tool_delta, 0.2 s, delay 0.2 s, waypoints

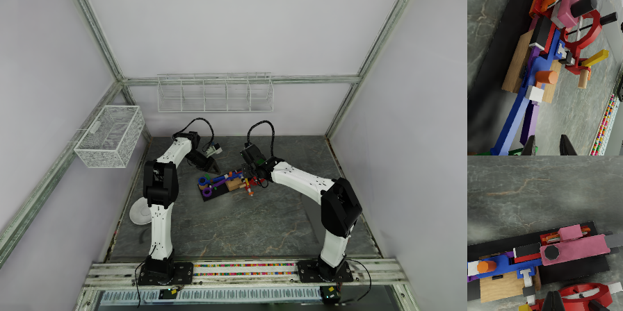R 86 724 523, -11 77 62, 97 -4 22, 0. L -73 752 516, 69 71 -13, 55 -64 -54, 22. Camera 871, 1 77 64, 100 -1 0

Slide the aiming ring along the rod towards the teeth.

R479491473517482464500 L495507444529507499499
